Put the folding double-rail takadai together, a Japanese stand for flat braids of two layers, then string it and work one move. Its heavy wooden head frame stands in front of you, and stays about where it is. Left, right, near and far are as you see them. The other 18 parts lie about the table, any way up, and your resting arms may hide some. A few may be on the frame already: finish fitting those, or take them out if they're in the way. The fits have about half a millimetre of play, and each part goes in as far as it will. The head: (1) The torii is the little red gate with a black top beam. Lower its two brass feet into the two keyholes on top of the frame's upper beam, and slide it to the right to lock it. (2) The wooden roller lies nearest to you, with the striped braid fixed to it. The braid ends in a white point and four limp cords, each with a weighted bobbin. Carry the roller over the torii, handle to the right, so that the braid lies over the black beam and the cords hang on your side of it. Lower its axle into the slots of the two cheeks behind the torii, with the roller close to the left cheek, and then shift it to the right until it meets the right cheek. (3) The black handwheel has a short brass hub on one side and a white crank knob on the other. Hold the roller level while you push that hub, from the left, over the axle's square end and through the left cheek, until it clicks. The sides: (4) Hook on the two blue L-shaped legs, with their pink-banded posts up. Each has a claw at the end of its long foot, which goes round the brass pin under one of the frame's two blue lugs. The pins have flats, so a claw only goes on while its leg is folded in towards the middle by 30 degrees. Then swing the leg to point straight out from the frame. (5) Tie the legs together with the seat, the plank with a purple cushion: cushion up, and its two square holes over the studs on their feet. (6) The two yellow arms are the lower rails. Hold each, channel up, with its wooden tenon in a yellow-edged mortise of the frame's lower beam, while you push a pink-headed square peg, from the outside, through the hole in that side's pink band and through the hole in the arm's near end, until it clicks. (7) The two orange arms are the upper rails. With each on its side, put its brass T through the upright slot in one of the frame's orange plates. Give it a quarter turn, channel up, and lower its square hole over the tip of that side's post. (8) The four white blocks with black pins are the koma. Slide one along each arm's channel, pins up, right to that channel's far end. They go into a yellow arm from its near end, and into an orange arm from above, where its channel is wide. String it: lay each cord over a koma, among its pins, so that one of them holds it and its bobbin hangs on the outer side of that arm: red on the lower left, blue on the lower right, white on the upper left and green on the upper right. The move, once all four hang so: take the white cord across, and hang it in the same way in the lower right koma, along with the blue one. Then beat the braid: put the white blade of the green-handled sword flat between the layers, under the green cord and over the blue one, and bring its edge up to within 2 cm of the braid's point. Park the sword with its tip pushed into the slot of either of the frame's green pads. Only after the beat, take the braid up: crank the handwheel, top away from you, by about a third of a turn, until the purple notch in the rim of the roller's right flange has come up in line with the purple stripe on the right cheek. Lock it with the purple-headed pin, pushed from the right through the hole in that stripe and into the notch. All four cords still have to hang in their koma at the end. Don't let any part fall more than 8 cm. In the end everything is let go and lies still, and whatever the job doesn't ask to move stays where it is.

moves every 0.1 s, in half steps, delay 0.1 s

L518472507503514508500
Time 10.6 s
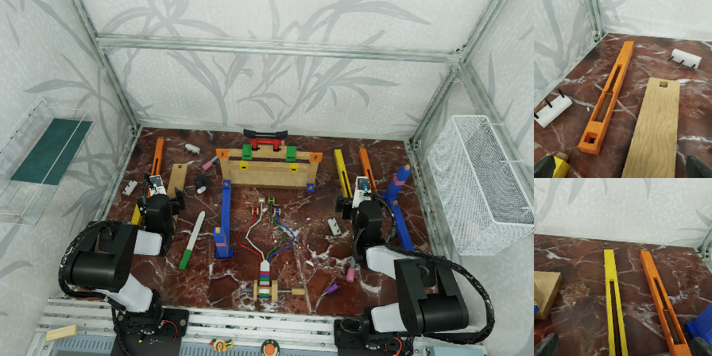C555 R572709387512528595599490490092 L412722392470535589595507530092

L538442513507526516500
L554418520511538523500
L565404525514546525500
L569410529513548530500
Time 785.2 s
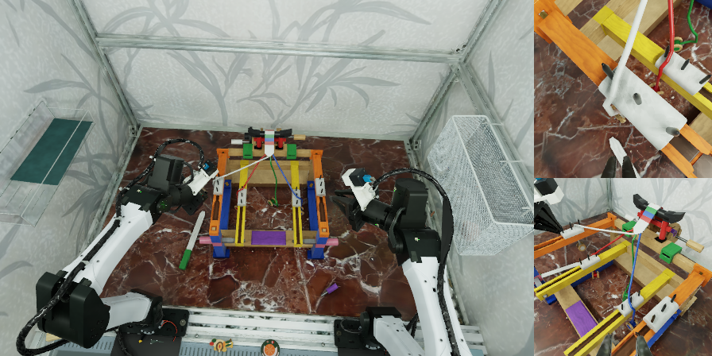C555 R542668356432537563568500573016 L455697375538575554570516430004

L509478517516502496500
L510474516516502496500
L509476514514502494500
L509476514514502494500
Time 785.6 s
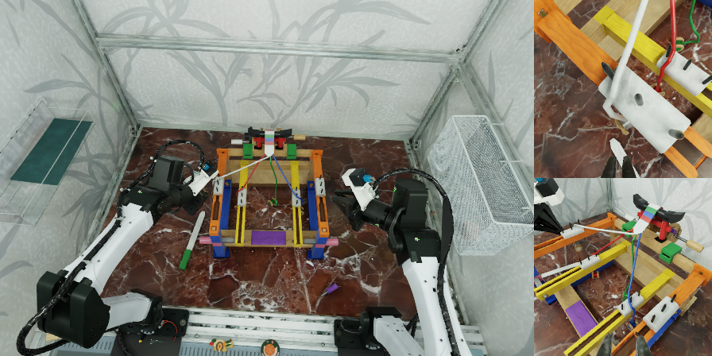C555 R542668356432537563568500573016 L456697376538574555570516430004

L507476513514502494500
L509476511513502496500
L509476511513502496500
L509476511513502496500
L509476511513502496500
L509476511513502496500
L509476511513502496500
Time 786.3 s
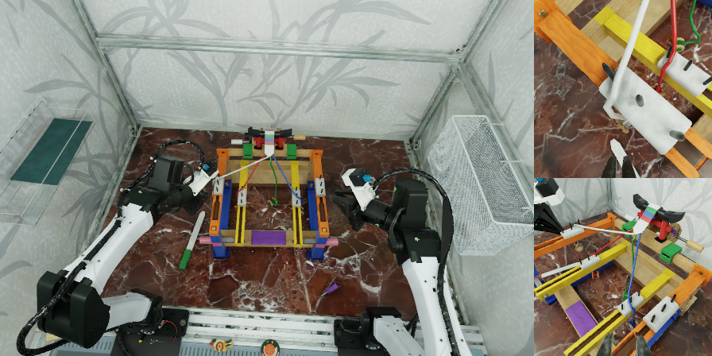C555 R542668356432537563568500573016 L456697376538574556570517430004

L507478510513502496500
L504484507510500496500
L503490506
L503498503
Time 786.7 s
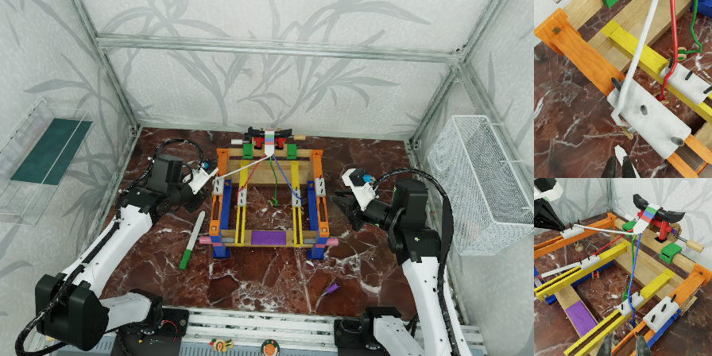C555 R542668356432537563568500573016 L456694377539570559570519431004

hold
hold
hold
L493484487500500500514
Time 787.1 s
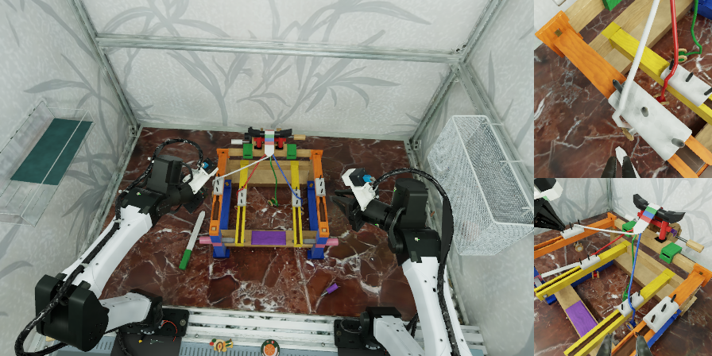C555 R542668356432537563568500573016 L456694377539570560570519431004

L483468472500500500513
L476452459500500500507
L470446451
L490438448500506486500
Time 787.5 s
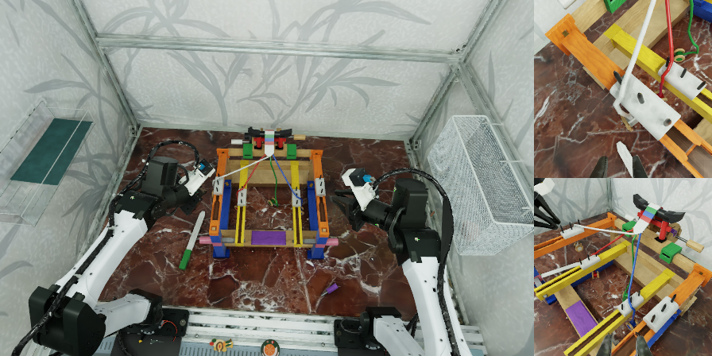C555 R542668356432537563568500573016 L453689373539569562571521433016

L511436443503512472500
L531438440504516462500
L541438442505516455500
L544450445503516455500
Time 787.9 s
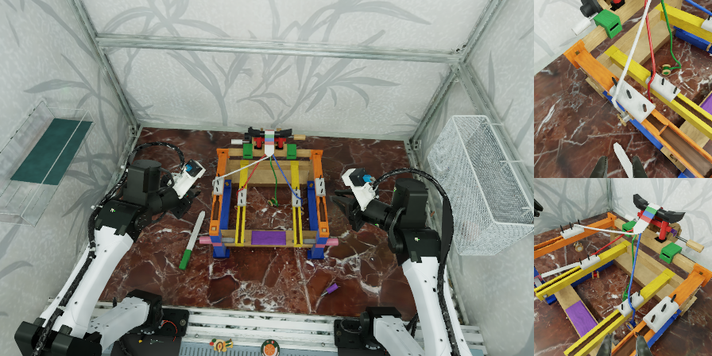C555 R542668356432537563568500573016 L455678365550558564570516430016

L542456452503514455500
L538458464504512459500
L534460472506512463500
L530466481503510472500
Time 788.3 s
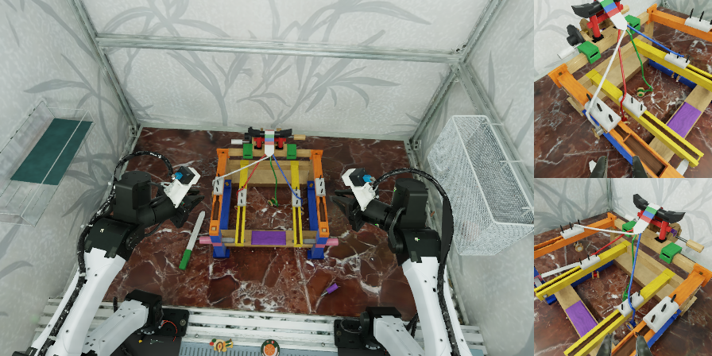C555 R542668356432537563568500573016 L459672359563545563569506428016

L524472487501508476500
L518478493500506483500
L514486494499506487500
L513490496500506492500
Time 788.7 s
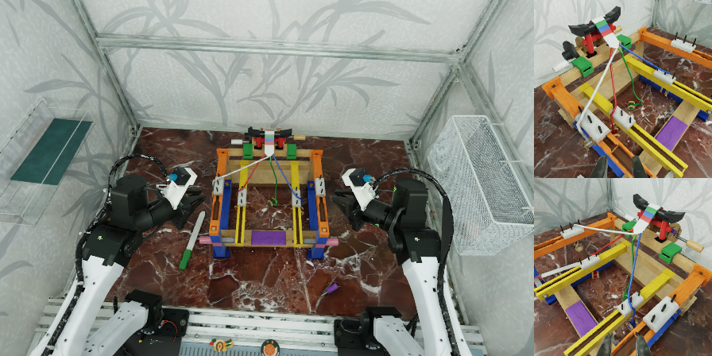C555 R542668356432537563568500573016 L461670357567539563568501427016

L511492497499506493500
L508494497500504494500
L508496497499504496500
L507496499
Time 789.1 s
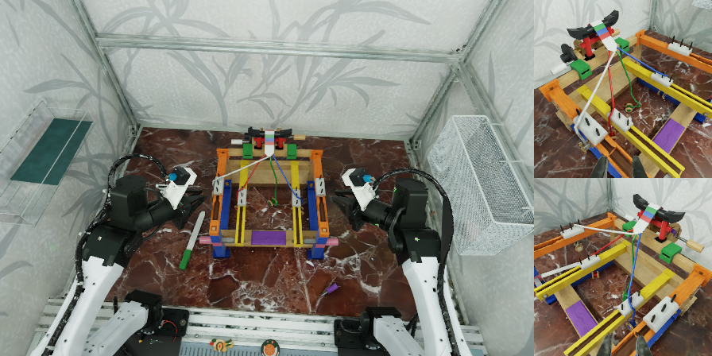C555 R542668356432537563568500573016 L461669357568538563567501426016

L507496499
L507496499
L508496497
L507496499
L507496499
L507496499
L507496499
L507496499
L507496499
L507496499
L507496499
L506494497
L504494499
L503496500
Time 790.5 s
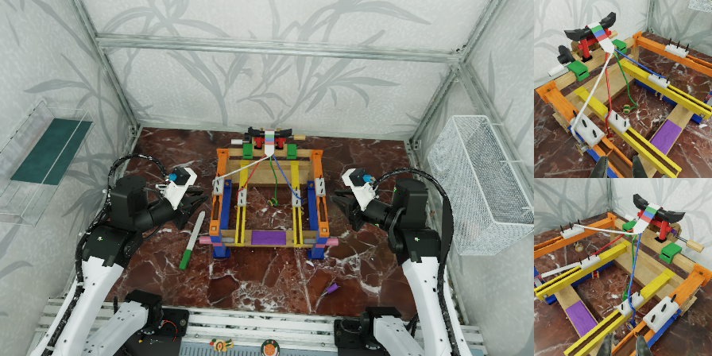C555 R542668356432537563568500573016 L462669357569537562567500425016

L501496501
L500496500
L500496500
L500496500
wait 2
R472502506499512496510
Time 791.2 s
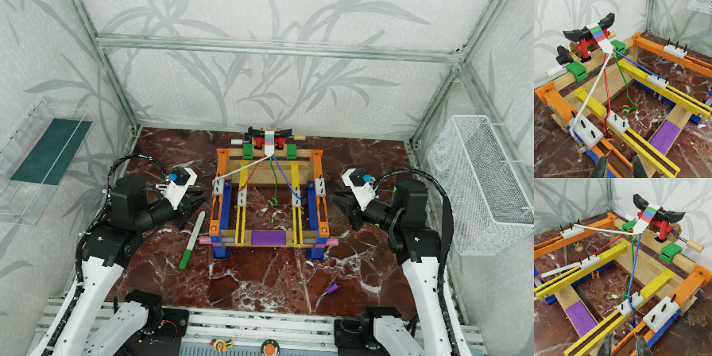C555 R542668356432537563568500573016 L462669356570537561566500425016

R442502510497522492510
R432502514497528492506
R446514529499544490500
R459526541499556490500
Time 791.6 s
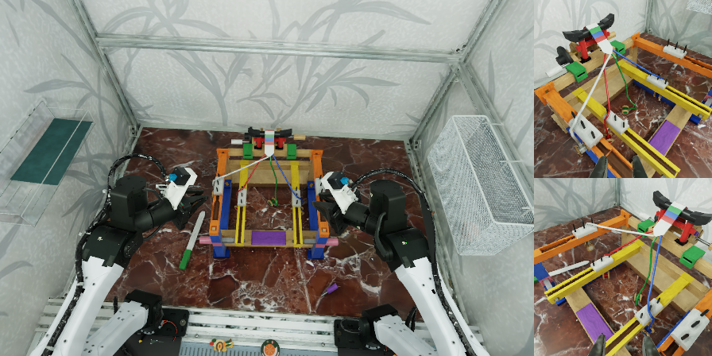C555 R529669354435542564569498572025 L462669356570537561566500425016

R465532544499554490500
R470542547500558489500
R473542547504560490500
R472540540506554491500
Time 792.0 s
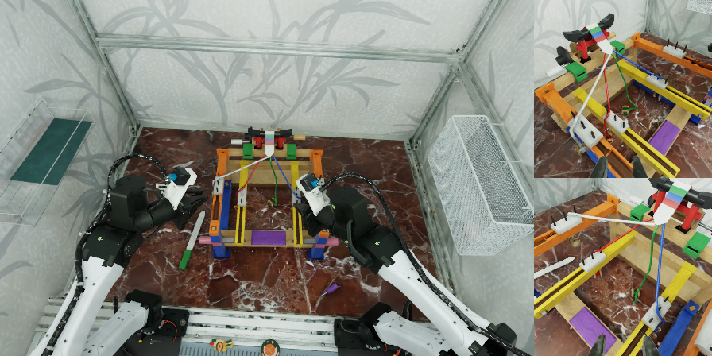C555 R518678357451550571580493560025 L462669356570537561566500425016

R473544538507554493500
R478544540508554494500
R472546537508552497500
R473550535507552499500
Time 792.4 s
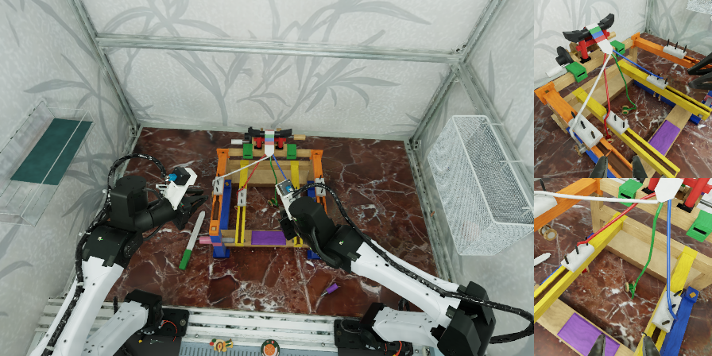C555 R511690360470556577589486544025 L462669356570537561566500425016

R475548537508552500500
R472542537511550503500
R483510531513540507500
R489516531511538508500
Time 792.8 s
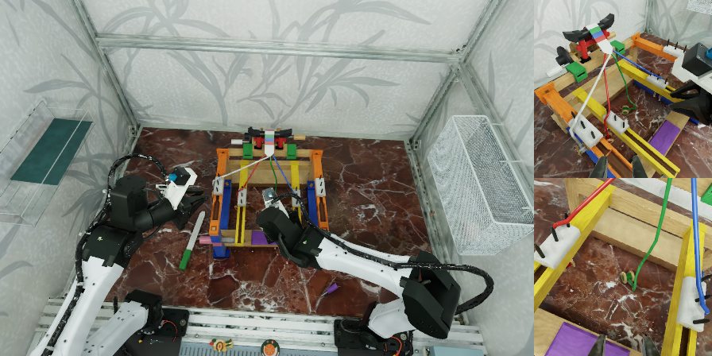C555 R505703363488559580594481528025 L462669356570537561566500425016

R494524534511540508500
R490542535509542506500
R497562534506542500500
R509562534506542500500
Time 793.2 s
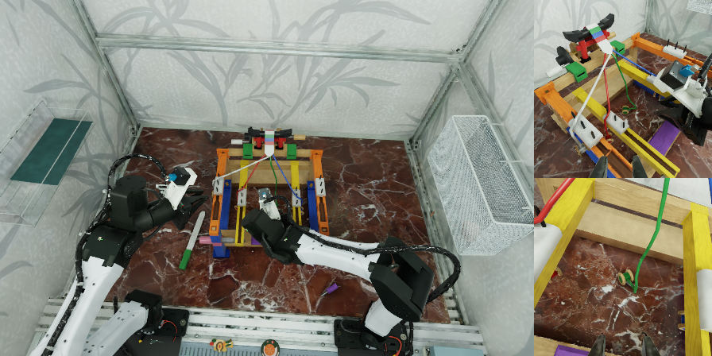C555 R503712368500559581598482513025 L462669356570537561566500425016

R514538528507534501500
R524534530507530499500
R528534531507530496500
R527522530507526496500
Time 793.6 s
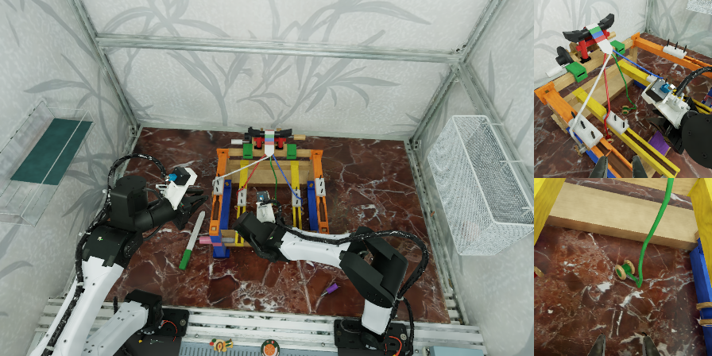C555 R503720371509560579598483502025 L462669356570537561566500425016

R526524534507520496500
R526518534508514494500
R523516540508514494500
R519512530508510494500
